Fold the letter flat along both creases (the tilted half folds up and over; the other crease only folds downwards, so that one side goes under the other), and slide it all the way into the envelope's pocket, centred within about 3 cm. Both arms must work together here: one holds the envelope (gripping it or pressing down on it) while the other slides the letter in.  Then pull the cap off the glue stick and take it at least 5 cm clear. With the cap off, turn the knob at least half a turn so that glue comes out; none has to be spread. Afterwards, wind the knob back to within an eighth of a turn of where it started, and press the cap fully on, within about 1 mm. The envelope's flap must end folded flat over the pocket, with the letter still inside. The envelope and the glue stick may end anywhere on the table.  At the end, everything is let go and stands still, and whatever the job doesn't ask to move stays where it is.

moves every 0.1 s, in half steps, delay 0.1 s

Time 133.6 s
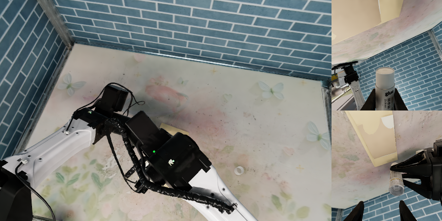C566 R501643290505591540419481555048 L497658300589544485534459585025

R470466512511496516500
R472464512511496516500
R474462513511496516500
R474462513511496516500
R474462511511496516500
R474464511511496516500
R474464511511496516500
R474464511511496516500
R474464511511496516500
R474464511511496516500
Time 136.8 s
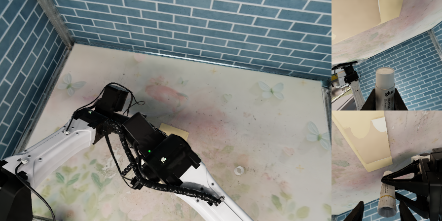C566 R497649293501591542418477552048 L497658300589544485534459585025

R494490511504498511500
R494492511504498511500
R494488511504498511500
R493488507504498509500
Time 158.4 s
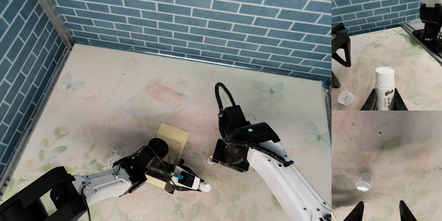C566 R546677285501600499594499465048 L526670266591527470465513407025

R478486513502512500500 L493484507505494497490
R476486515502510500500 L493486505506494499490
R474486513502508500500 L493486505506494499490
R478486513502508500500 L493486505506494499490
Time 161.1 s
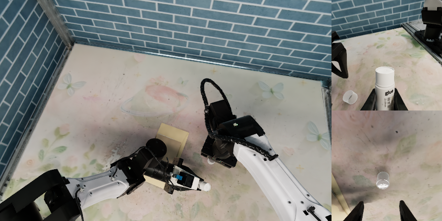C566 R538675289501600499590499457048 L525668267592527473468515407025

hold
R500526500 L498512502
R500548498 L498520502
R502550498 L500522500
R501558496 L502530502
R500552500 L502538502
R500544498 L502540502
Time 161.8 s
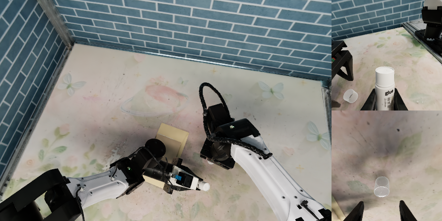C566 R538681288501600499590499457048 L525669267592527473468516407025

R502542498 L502540500
R502538498 L502536502
R502536498 L502534502
R501532496 L502532500
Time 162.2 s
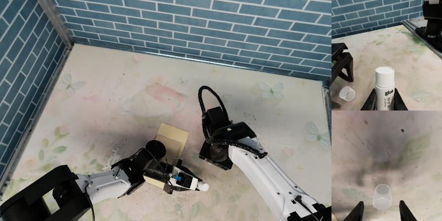C566 R538686289501600499590499457048 L525673267592527473468515407025

R503524495 L502532500
R503518493 L502532502
R502514491 L502536500
R504514491 L500536500
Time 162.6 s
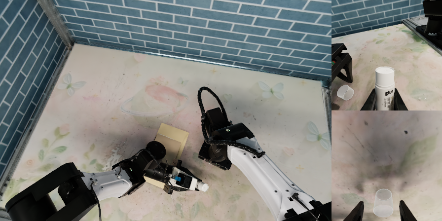C566 R538687289500600500590500457048 L525675267592527473468516407025

R504514489 L500530500
R504514489 L502524500
R504514489 L502520500
R504514489 L500518500
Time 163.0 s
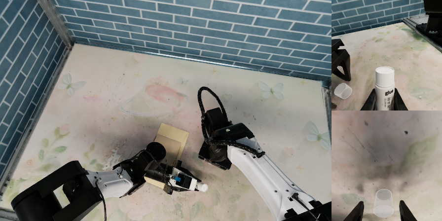C566 R538687289500600500590500457048 L525677267592527473468516407025

R504514489 L500520500
R502510491 L500520500
R502506498 L500520500
L500520498
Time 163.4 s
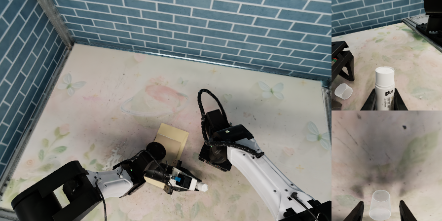C566 R538688288501600499590499457048 L525676267592527473468516407025

L500520500
L500520500
L500520500
L500520500
L500520500
L500518500
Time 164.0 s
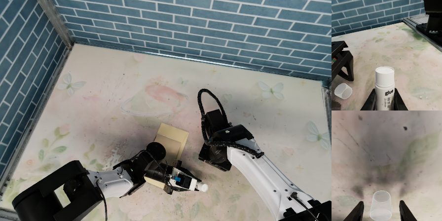C566 R538689288501600499590499457048 L525677267592527473468516407025

L500510500
hold
hold
hold
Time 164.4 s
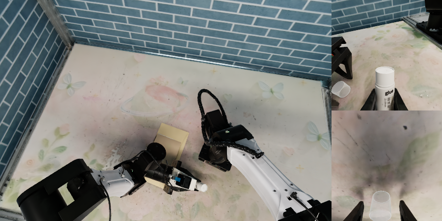C566 R538689288501600499590499457048 L525679267592527473468516407025

R500500500500500500463
R500500500500500500463
R500500500500500500480
R500498500500500500489
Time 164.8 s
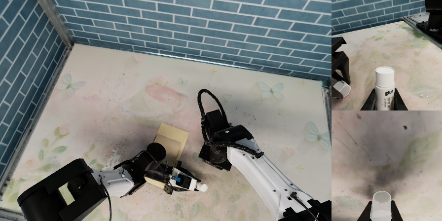C566 R538689288501600499590499457024 L525679267592527473468516407025

R500500500500500500489
R500500500500500500489
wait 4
R504454499
R508410498
R509368492505498505490
R507338486512496510490
R503354456522490520490
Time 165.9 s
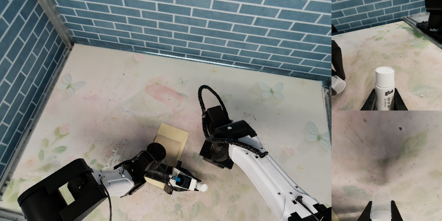C566 R538678287500600499590500457024 L525679267592527473468516407025

R500380437528484529490
R493422424529480535490
R486448431532478536490
R477460447537476540490
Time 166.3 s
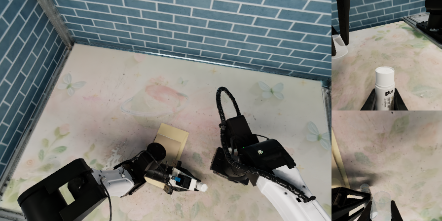C566 R539665274486599509592516464024 L525679267592527473468516407025

R472460455541476543490
R470458461543476542490
R467458470543478540490
R468462484537480533490
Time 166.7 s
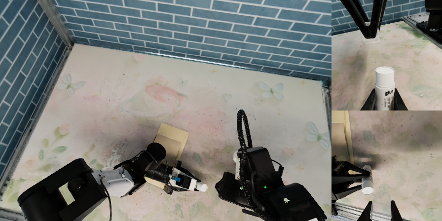C566 R538663263470594518590534474024 L525679267592527473468516407025

R468476502532484526490
R468488515526488519490
R471494518522492516490
R476490523519494513490
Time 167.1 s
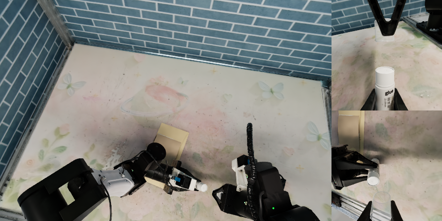C566 R535664260460589524588544482024 L525679267592527473468516407025

R476486525518494511490
R476486525518496509490
R478492523514496507490
R480496520511498506490
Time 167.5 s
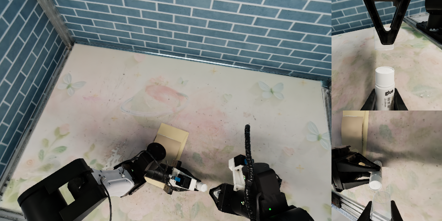C566 R533666261458587526587547485024 L525679267592527473468516407025

R484492522511498506490
R487488517511498506490
R489484516511500506490
R491484516511500506490
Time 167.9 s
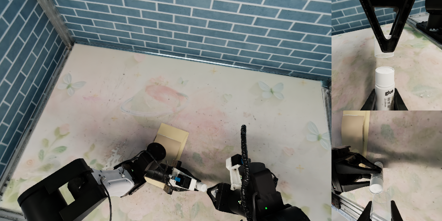C566 R532667261457586527587547486024 L525679267592527473468516407025

R491484514509500504490
R491484514509498504490
R491482514509498504490
R493482514509498504490
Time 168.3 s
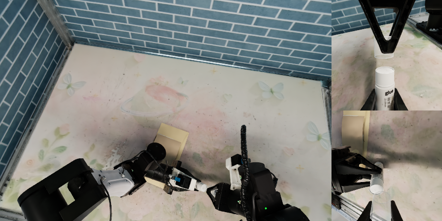C566 R532667261457586526587548485024 L525679267592527473468516407025

R493482514511498504490
R491482514511498504490
R493482514511498504490
R493482514511498504490
R493482514511498504490
R493482514511498504490
R493482514511498504490
R493482514509498504490
R494484511509500504490
R495486507507500503490
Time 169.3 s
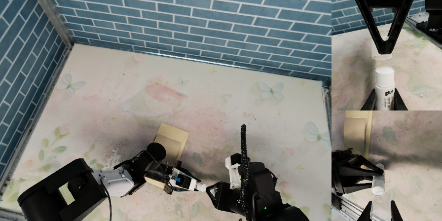C566 R532667262457586528586548486024 L525679267592527473468516407025

R495486505505500503490
R497488505
R499490504
R499490504
R499490504
R499490504
R499490504
R499490504
R497490505
R496490503
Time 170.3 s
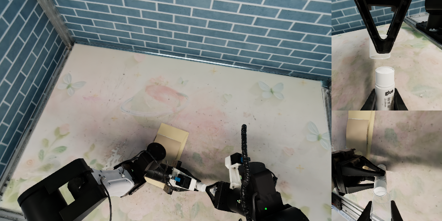C566 R531666263456585529586549487024 L525679267592527473468516407025

R497492505
R499492504
R499494504
R499494504
R499494504
R499494504
R499494504
R499494504
R499494504
R499494504
R499494504
R499494504
R499494504
R498496502
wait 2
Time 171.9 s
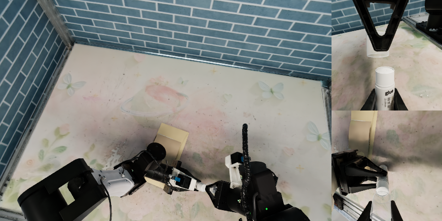C566 R531665263455584530586550487024 L525679267592527473468516407025

hold
R498504498
R496508499
R495512497
R495518493498498498490
R494522491
R493528487493498497490
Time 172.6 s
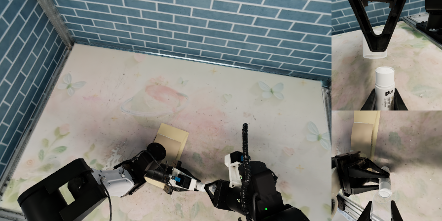C566 R530664264454583531585551488024 L525679267592527473468516407025

R497528486493500497490
R501530485493500495490
R504530487491500496490
R504530487493500495490
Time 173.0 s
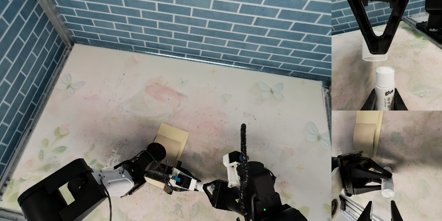C566 R529664264454583532585552489024 L525679267592527473468516407025

R504530487493500495490
R504530487493500495490
R505530485491500494490
R505530485491500494490
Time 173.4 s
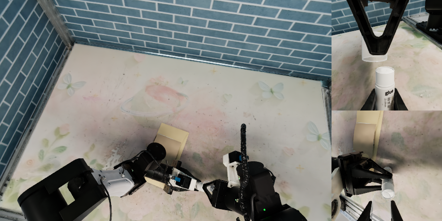C566 R529664264454583532585552489024 L525679267592527473468516407025

R505526487493500495490
R506524489493500495490
R506522489493500495490
R506520491495500495490
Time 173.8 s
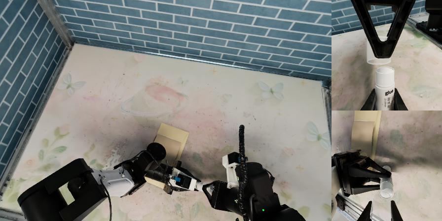C566 R529665264454583531585552488024 L525679267592527473468516407025

R506520491495500495490
R506520491495500495490
R506520491495500495490
R504520491495500495490
R505516493495500495490
R504512497
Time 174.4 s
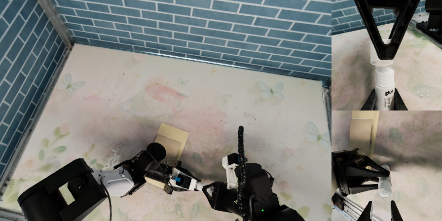C566 R529666263454584530585551488024 L525679267592527473468516407025

R504510499
R504508499
R504506499
R504506499
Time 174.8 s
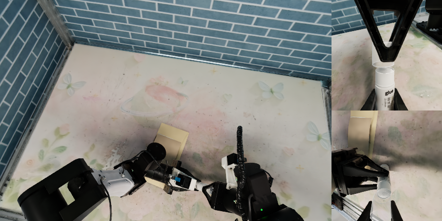C566 R529667263455584529585550488024 L525679267592527473468516407025

R504506499
R504506499
R504506499
R504508499
R504510497
R502510498
R502512498
R500514500
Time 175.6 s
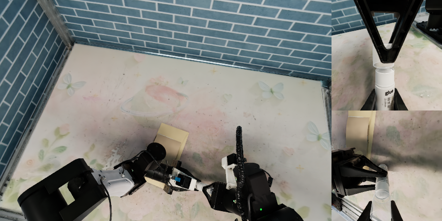C566 R529668263455585529586550487024 L525679267592527473468516407025

R498514500
R496516503
R497518505
R497520505
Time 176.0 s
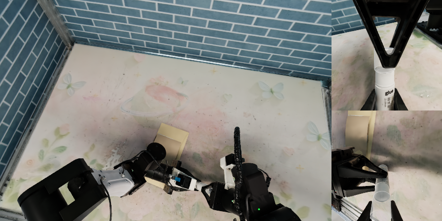C566 R528669263455584529586550488024 L525679267592527473468516407025

R497520505
R498514502
R502510502
R504508499
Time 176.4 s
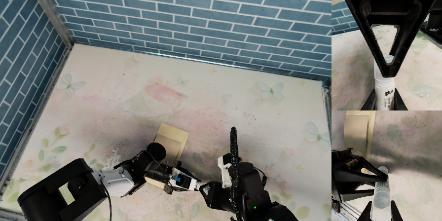C566 R527671264455584529586550488024 L525679267592527473468516407025

R504508499
R504508499
R504506499
R504506499
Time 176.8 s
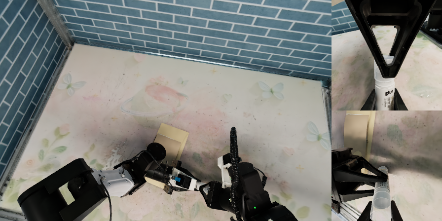C566 R527671264455584529586550488024 L525679267592527473468516407025

R504506499
R504506499
R504506499
R504506499
R504504497
R504504497
R504504497
R504504497
R504504497
R504504497
R504504497
R504504497
R504504497
R504504497
R504504497
R504504497
R502504498
R502502498
R497520496495500497490 L502498498
R491536496491500496490 L501498496
R494542491489500496490 L501498496
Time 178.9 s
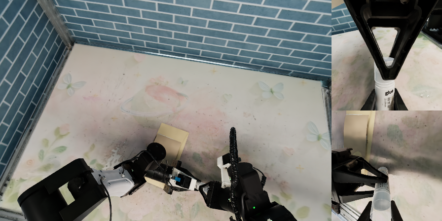C566 R527672264454584529585550488024 L525679267592527473468516407025

R497546484489498494490 L503496493500502498490
R498548478486496493490 L503496493
R499552474484496491490 L504494491
R502552469484496491490 L504494491
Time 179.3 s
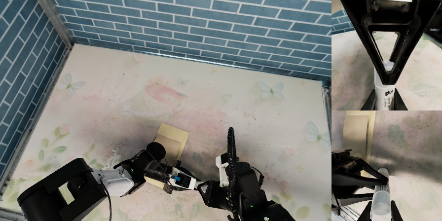C566 R526673265454584529585551488024 L525679268592527473468515406025

R503556465482496489490 L504494489
R505560462480496490490 L506494489
R506564460477496488490 L506492489501504496490
R505568456477496488490 L505492487501504496490
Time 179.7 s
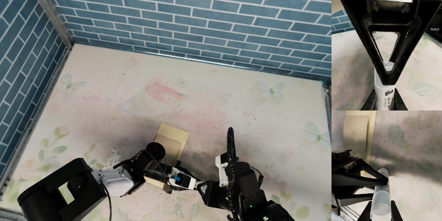C566 R526673265454584529585551488024 L525679268592528474469515406025

R507572454475496487490 L507492486501506496490
R507572454475496487490 L507490486501506496490
R507572454475496487490 L507490486501506496490
R507558462479496488490 L506492489499504496490
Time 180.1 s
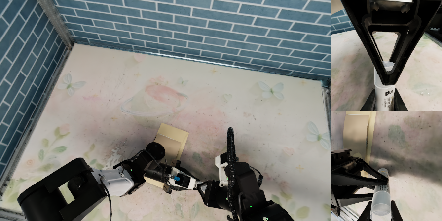C566 R526673265454584530585551488024 L525680268592528474469516406025

R506548468482498489490 L506492491
R505540473484498491490 L506492491
R505534476486498493490 L507492493500502498490
R504534477486498493490 L507492493
R504528479488498492490 L505492493
R504522481489498494490 L505494495
R505518485491500494490 L505494495
R505516485491500494490 L504494497
R505512487493500495490 L504496497500500498490
R505514487493500495490 L504496497
R505514487491500494490 L504496497
R505514487491500494490 L504496497
R505514487491500494490 L504496497
R505514487491500494490 L504496497
R505514487491500494490 L504496497
R505514487493500493490 L504496497
R505514487491500494490 L504496497
R505514487491500494527 L504496497
R505514487493500493527 L504496497
